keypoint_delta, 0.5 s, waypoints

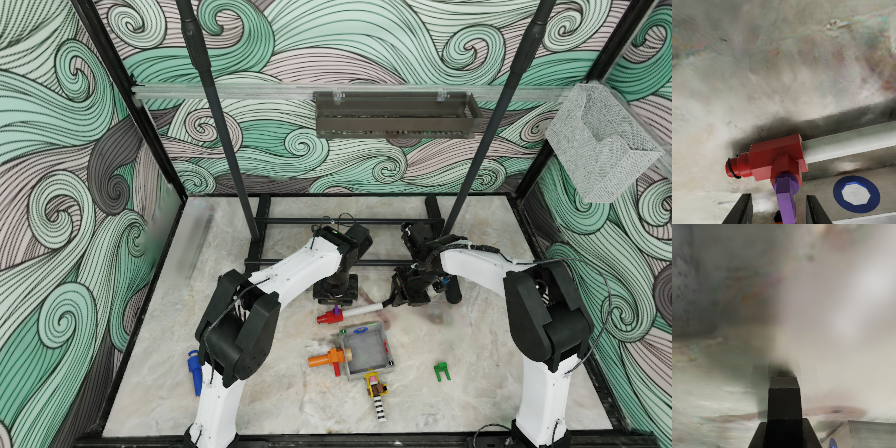R 163 811 398, -38 92 -6, 25 4 -97, 14. L 4 767 369, 0 100 0, 100 0 -3, 29. Camera 844, 1 78 63, 100 -1 0

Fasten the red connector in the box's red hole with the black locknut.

R502500499507501486497499513 L448457507512498516492499515
